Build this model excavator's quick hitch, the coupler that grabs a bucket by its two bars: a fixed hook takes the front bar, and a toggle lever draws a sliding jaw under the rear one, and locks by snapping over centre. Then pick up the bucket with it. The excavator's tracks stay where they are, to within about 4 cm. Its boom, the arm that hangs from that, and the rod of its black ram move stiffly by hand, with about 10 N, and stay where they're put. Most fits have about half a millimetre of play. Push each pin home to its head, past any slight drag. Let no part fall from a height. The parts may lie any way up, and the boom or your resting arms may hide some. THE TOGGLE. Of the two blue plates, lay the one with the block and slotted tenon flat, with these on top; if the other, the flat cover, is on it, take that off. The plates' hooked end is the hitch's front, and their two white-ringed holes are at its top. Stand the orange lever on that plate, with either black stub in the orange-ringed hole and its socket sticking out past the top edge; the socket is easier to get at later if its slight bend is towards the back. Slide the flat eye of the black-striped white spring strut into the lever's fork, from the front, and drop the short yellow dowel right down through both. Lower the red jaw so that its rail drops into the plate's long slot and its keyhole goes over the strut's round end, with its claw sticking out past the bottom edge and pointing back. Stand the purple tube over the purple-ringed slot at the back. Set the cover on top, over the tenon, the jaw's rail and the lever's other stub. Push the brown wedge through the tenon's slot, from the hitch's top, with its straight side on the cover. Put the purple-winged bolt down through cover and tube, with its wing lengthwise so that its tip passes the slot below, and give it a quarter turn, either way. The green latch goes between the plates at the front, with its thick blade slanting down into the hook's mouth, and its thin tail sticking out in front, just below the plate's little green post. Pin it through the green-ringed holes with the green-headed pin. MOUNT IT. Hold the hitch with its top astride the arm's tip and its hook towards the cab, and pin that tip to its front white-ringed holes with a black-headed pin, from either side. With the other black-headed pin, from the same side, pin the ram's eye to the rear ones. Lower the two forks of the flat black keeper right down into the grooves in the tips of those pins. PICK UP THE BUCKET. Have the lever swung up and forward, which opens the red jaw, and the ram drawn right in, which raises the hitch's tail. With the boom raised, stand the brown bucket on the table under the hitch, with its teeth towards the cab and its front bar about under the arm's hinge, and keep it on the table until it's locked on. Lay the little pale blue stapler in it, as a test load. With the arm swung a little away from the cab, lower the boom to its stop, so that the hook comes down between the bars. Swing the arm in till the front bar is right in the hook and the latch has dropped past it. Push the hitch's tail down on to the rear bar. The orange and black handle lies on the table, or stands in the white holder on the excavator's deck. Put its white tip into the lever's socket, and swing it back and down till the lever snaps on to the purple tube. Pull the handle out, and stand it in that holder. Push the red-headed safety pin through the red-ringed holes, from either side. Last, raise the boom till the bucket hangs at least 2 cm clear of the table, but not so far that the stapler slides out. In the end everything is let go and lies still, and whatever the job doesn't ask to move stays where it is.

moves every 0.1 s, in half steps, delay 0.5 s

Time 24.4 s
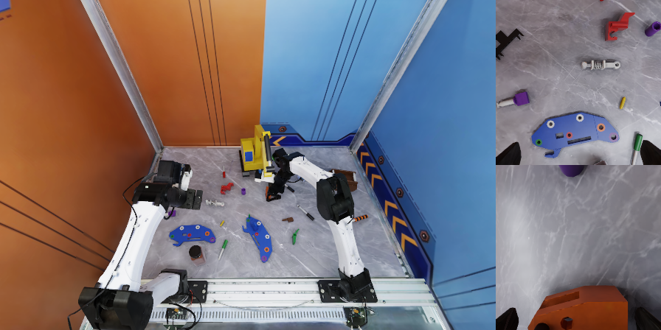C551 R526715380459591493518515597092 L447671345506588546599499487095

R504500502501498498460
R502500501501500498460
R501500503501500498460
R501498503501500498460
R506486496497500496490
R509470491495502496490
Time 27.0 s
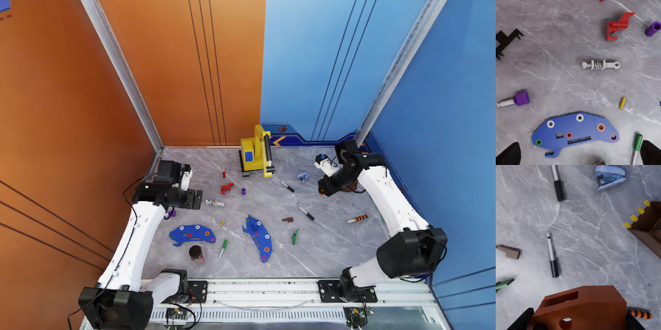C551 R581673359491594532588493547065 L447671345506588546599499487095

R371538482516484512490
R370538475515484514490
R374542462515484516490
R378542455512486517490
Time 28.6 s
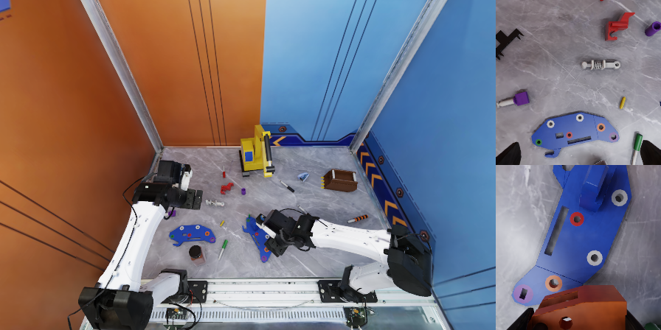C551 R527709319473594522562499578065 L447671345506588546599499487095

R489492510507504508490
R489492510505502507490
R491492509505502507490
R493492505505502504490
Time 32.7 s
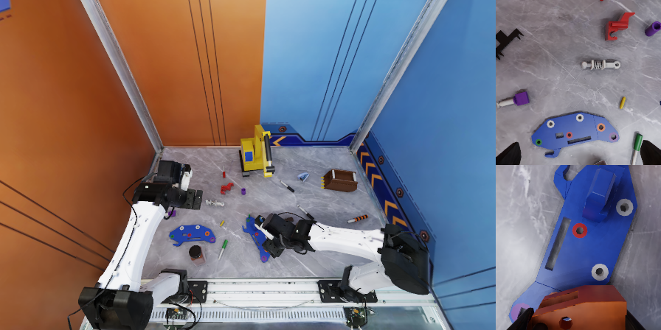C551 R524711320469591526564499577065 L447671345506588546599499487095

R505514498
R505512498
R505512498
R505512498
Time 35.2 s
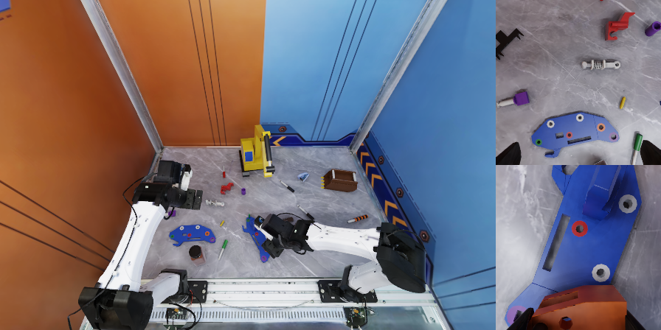C551 R524713320470592525564499577065 L447671345506588546599499487095

R506492496
R503490499
R500490500
R497494501
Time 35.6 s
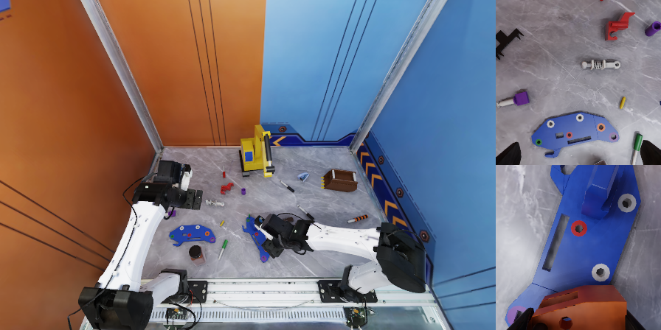C551 R524713320470592525565500576065 L447671345506588546599499487095

R497496501
hold
R497498501
R496498503
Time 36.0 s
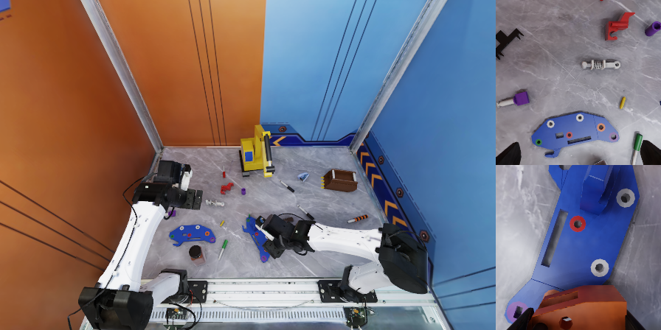C551 R525712319471592525565500576065 L447671345506588546599499487095

R496498503
R496498503
R496498503
R496498503
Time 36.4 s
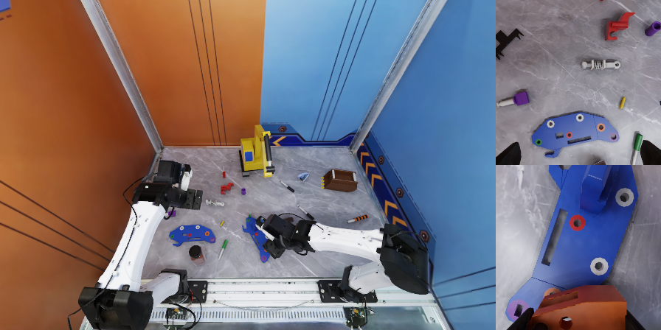C551 R525712319471592525565500576065 L447671345506588546599499487095

R497498501
R494498504
R493498505
R493498505
R493496505
R493498505
R493498505
R494498504
R496502503
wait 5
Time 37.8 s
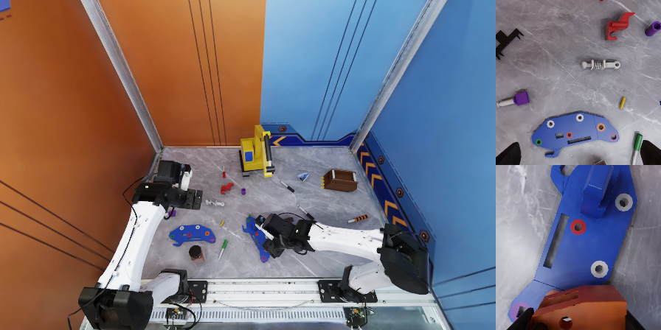C551 R524711319470592526565500576065 L447671345506588546599499487095

R500502500
R501504498
R503506499
R504510497499502497490
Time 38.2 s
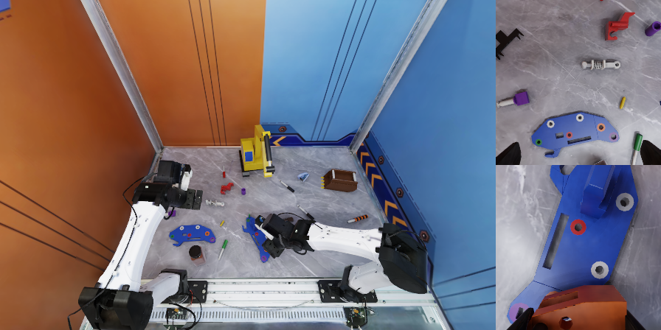C551 R524712320470592525565500576065 L447671345506588546599499487095

R506512496
R508514497498500495490
R508514497
R508514497498500495490
R508510497
R508510497
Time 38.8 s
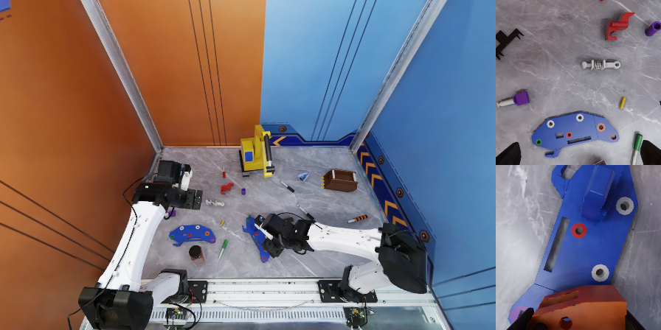C551 R524712320470592526565500576065 L447671345506588546599499487095

R509510495
R509510495
R509510495
R509510495
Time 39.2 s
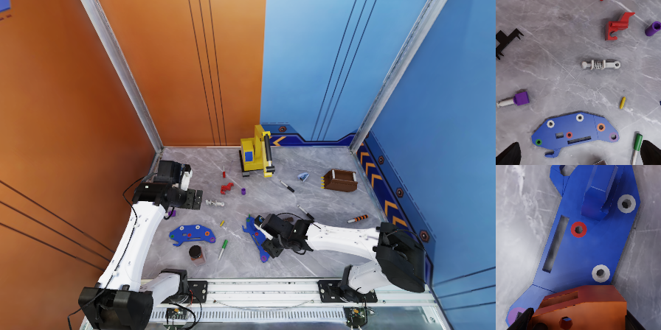C551 R524713320471592525565500576065 L447671345506588546599499487095

R508510497
R508510497
R508510497
R509510495
R509510495
R509510495
R509510495
R509510495
R509510495
R509510495
R509510495
R509506495
R511502496499502497490
R509498495501502498490
R509492495500500500490
R509494495
R509494495
R509494495
R509494495
R509494495
R509494495
R508494497
R504494497
R497492501
R495492502
R494494504
R494496504
R494496504
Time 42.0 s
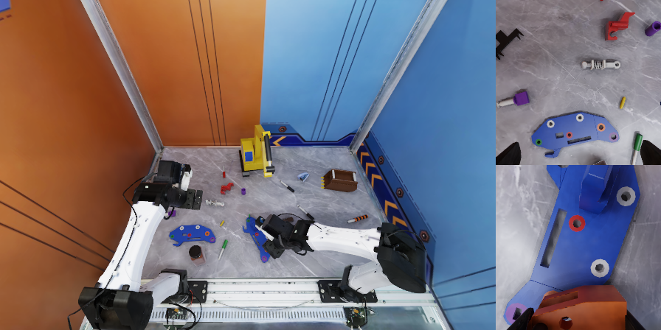C551 R525713319472593525565499576065 L447671345506588546599499487095

R494496504
R494496504
R494496504
R492496503
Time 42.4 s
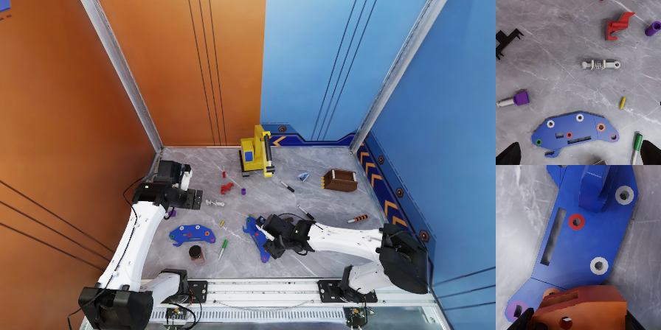C551 R525712319472593525565499576065 L447671345506588546599499487095

R491494505503500504490
R490492506504502506490
R493492505
R496494505
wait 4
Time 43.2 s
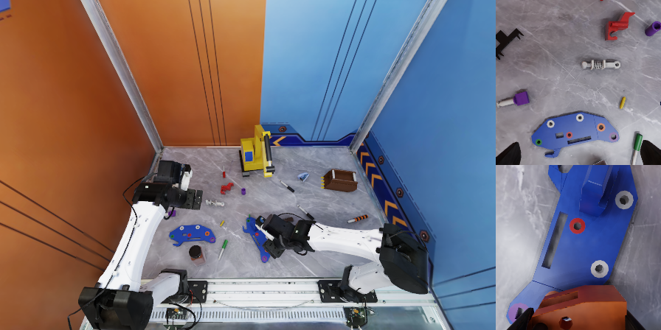C551 R525712319470592526565500576065 L447671345506588546599499487095

R504502500
R507502499499500497490
R505502498
hold
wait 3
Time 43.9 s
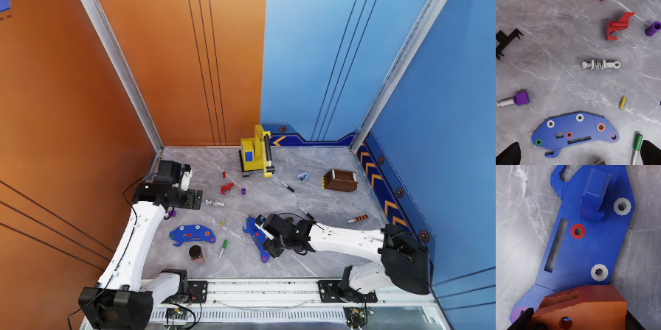C551 R524711320469591527566500575065 L447671345506588546599499487095

hold
hold
R504500500
R504500500
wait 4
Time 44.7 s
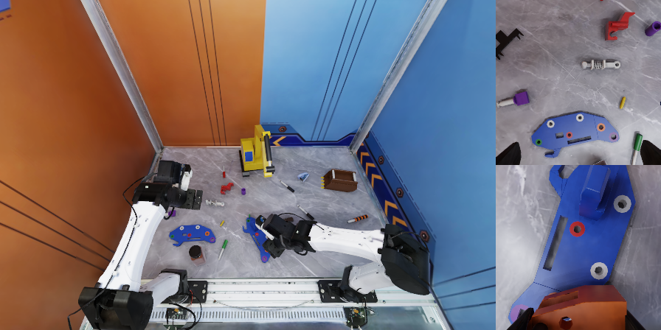C551 R524711319470592526566500575065 L447671345506588546599499488095

R501500498499500497490
R501504498
R501506498
R500508500499500497490
R500510500
R500512500498500495490
R500514500
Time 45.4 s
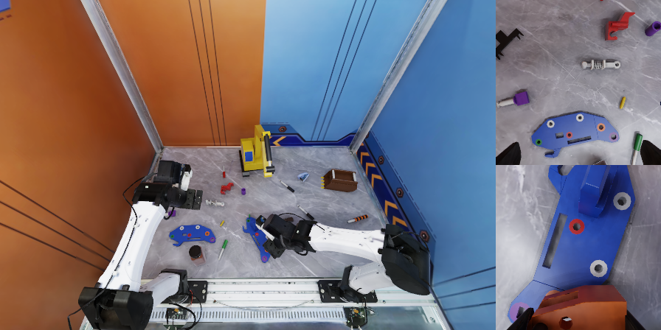C551 R525711319470592526566500575065 L447671345506588546599499488095

R502516501496500494490
R502516501
R500514500
R498510499
R498510499
R498510499
R498508499
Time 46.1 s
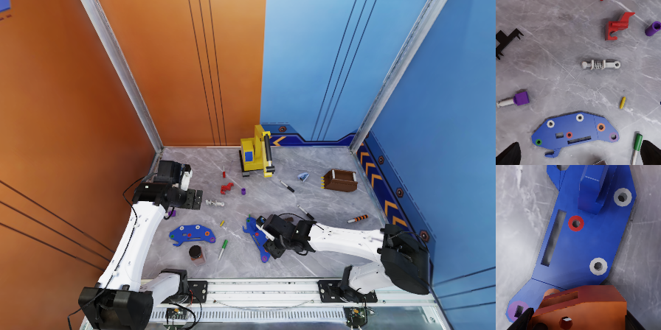C551 R525712319471592525566500575065 L447671345506588546599499488095

R500506500
R503506499
R504504500
R504500502
R501500503
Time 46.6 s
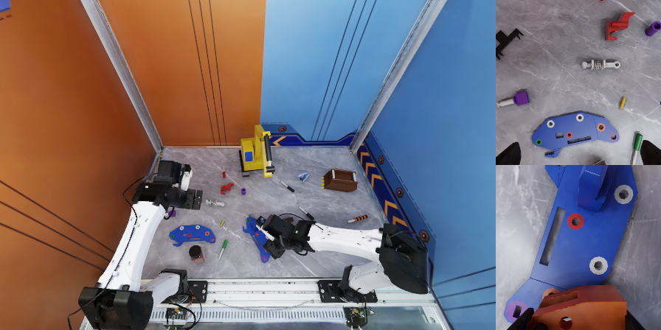C551 R525713319472593525566499575065 L447671345506588546599499488096

R500500504
R498500504
R496498503
R495494502
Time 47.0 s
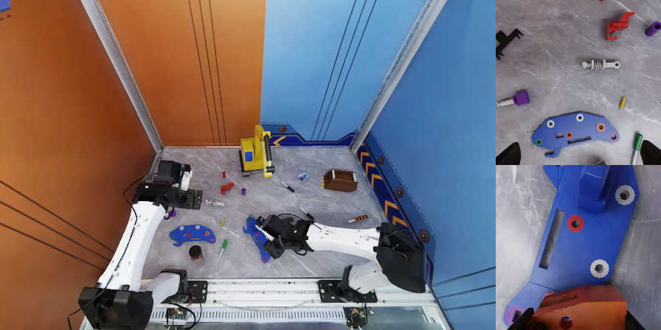C551 R525713319473593525566499575065 L447671345506588546599499488096

R493494501
R494492499
R495492497
R496492498
R499492497
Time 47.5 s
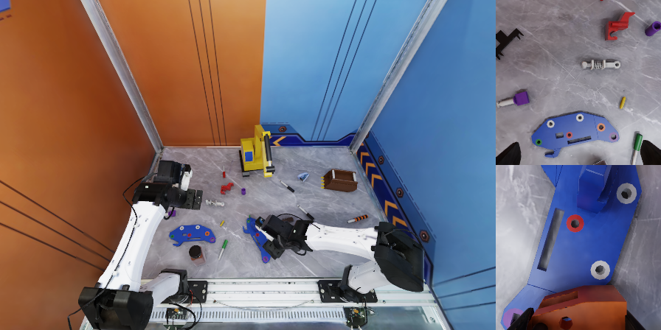C551 R526714319474594524565499576065 L447671345506588546599499488096

R501492498
R501492498
R503492499
R504492502
R504492502
R503492504
R496492503504500506490
R491492505505498509490
R494496504505498509490
R496500500505498509490
R497498501505498509490
R497498501504500506490
R498498499504500506490
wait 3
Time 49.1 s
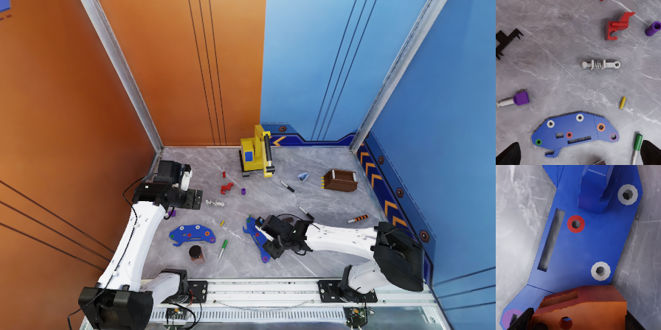C551 R525715319473593525565499576065 L447671345506588546599499488096

hold
hold
hold
hold
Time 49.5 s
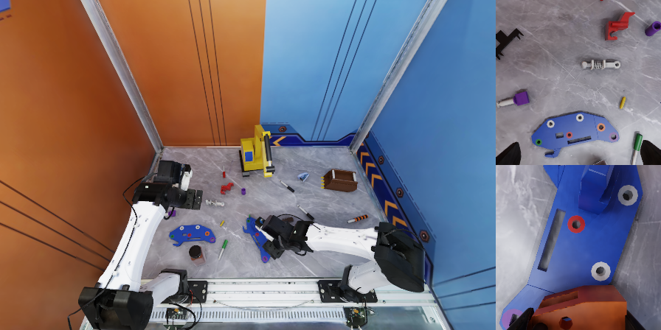C551 R525715319472593525565499576065 L447671345506588546599499488096

R499500502
R499504502
R499504502
hold
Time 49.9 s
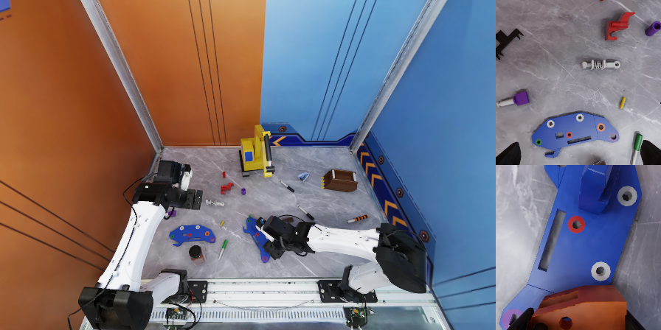C551 R525715319471592526565499576065 L447671345506588546599499488096

hold
hold
hold
hold
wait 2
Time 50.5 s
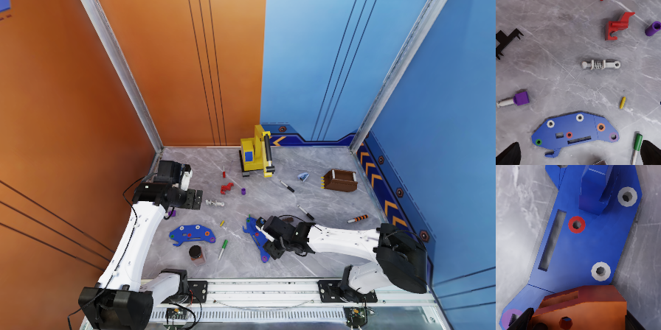C551 R525715319470592526565500576065 L447671345506588546599499488096

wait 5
R503502499499500497528
R503502499499500497528
R501502498499500497524
hold
hold
hold
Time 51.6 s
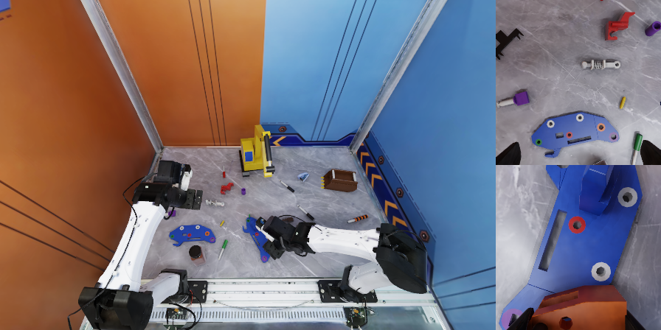C551 R525715319470592526565500576066 L447671345506588546599499488096

hold
R506494496496500498500
R513492491495500496500
R520478485496500494500
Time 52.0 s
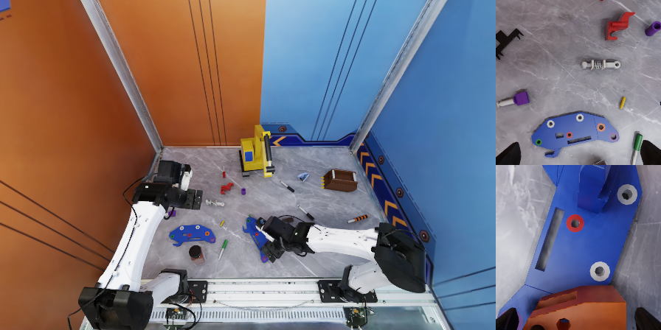C551 R525715319471592526565499576091 L447671345506588546599499488096

R523464480496500494500
R510440489500500504500
R493422497506500512500
R486438502506500512500
R488458501503500508500
R496480500
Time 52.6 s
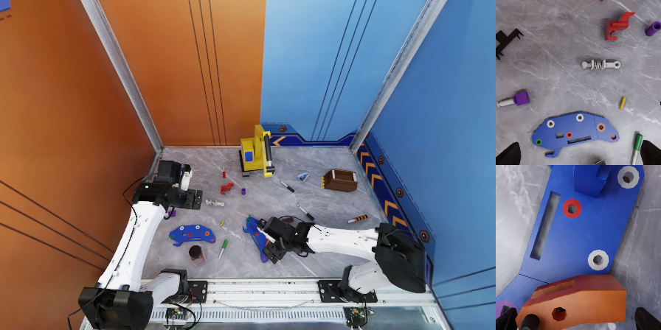C551 R528716318475594524565498576091 L447671345506588546599499488096

R496484498
R494484499
R493482501
R492482503502500505500
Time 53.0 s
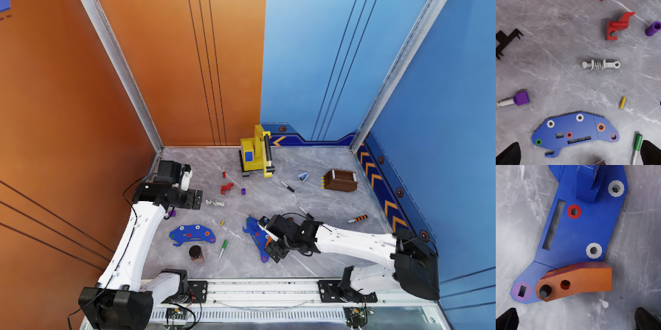C551 R528708317472593526565499576091 L447671345506588546599499488096

R492484503502498505500
R493490501
hold
hold
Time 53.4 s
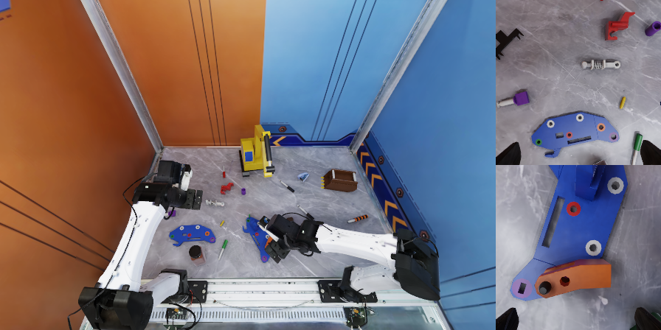C551 R529708317473593525565498576091 L447671345506588546599499488096

hold
R507498503500500500500 L498502504499506506494
R514496509499504497500 L499504506497512510494
R527484526499510497500 L502510514493526519489
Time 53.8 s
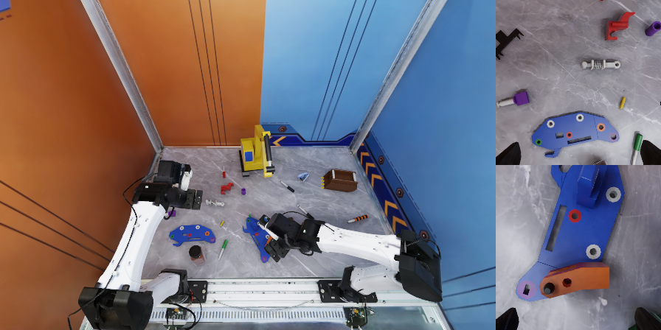C551 R528706317471592526565499576091 L447671345506588546599499488096

R540474546497516496500 L506514520491538524493
R561458567498524499500 L511518532489554532490
R573448575498528499500 L514520540486564538493
R589440574500530500500 L519526544485572540489
R597438571498532499500 L522532546483576541493
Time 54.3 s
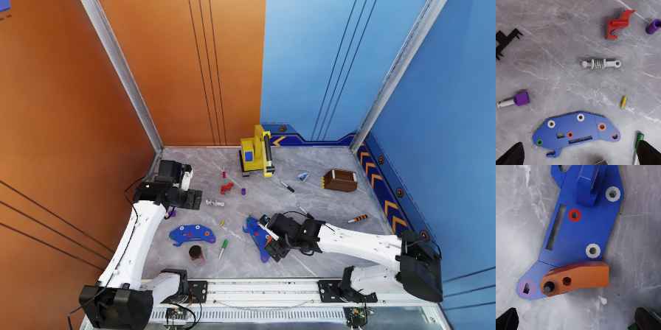C551 R529705318471592526566499575091 L447672345506589545599501485088

R607440558498532499500 L523536544481580540490
R612440549498532499500 L524540543479582539493
R615442533497530501500 L525544541477584538489
R617442525497530501500 L525548536476584537493
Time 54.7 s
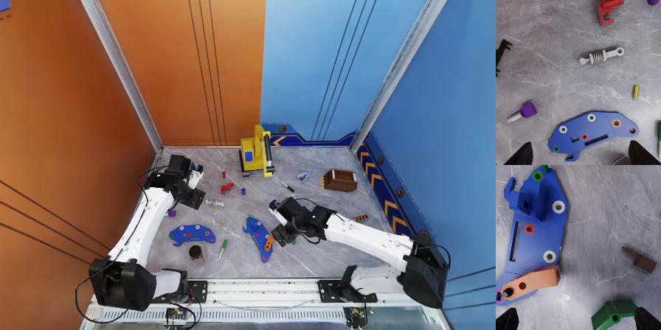C551 R537697330475592532577499563091 L449677350503593536591512461075

R615442515497530501500 L526552533473586534490
R610444506500530500500 L526556530471586533493
R594454499500526500500 L526558524470582530489
R579462493500522500500 L526560519471578528493
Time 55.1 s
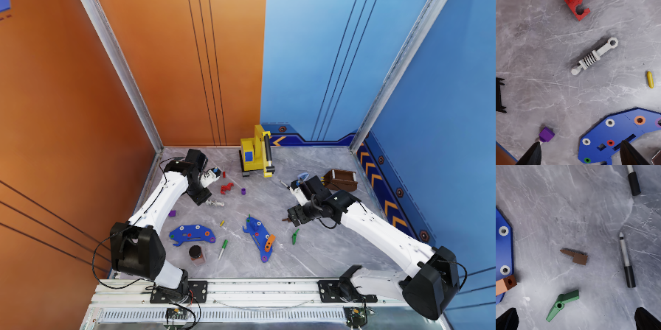C551 R555686342482590539590499544091 L453685357497597524566520428062

R552476494499514502500 L523552513474566521500
R533484496499508502500 L518544509476554517500
R514494498 L511528505483538512500
R505500498 L508516502487526509500
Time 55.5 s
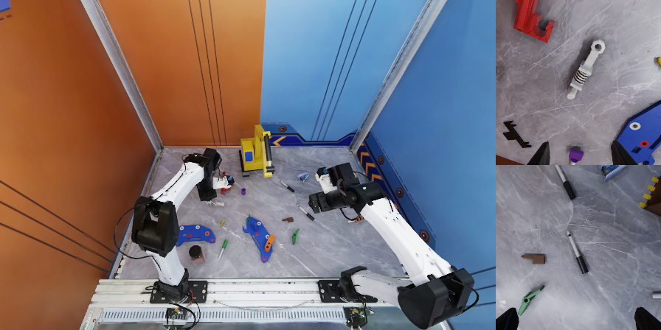C551 R574674347490589545597499524091 L458695364490599513528515405049

R500502500 L502506496491516505500
L500500496494508504500
L498500495494506504500
L496500494494504504500
